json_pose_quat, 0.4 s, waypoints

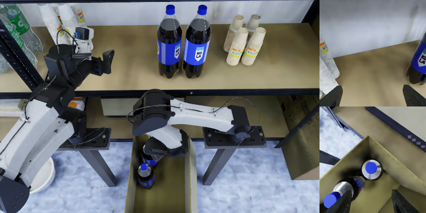R 71 15 368, 45 39 -80, 65 -76 0, 62. L 232 186 802, 92 -33 -20, -34 -94 -1, 91. Camera -336 -18 1331, 54 1 -84, -1 -100 -1
{"right": {"position": [0.071, 0.015, 0.368], "rotation": [0.111, -0.889, -0.331, -0.297], "gripper": 0.062}, "left": {"position": [0.232, 0.186, 0.802], "rotation": [0.108, 0.762, -0.136, 0.624], "gripper": 0.091}}

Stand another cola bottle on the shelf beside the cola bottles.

{"right": {"position": [0.089, 0.032, 0.329], "rotation": [0.104, -0.889, -0.330, -0.300], "gripper": 0.061}, "left": {"position": [0.232, 0.186, 0.803], "rotation": [0.107, 0.762, -0.136, 0.624], "gripper": 0.092}}
